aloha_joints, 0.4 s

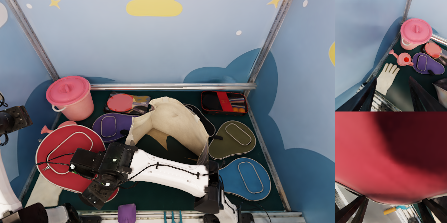R joints 79 118 130 -82 -1 22, 80 144 240, 5 34 -94, 85 -51 -14, 94. L joints 30 73 99 -73 -1 -1, 265 456 362, 58 34 -74, 50 -87 -1, 67. Camera -120 -51 879, 63 -2 -77, -2 -100 1
[0.515, 1.280, 1.730, -1.277, -0.011, -0.009, 0.69, 1.387, 2.062, 2.268, -1.424, -0.012, 0.382, 0.97]

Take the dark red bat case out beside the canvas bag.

[0.512, 1.255, 1.766, -1.196, 0.031, 0.004, 0.70, 1.344, 2.279, 2.408, -1.511, -0.096, 0.288, 0.62]
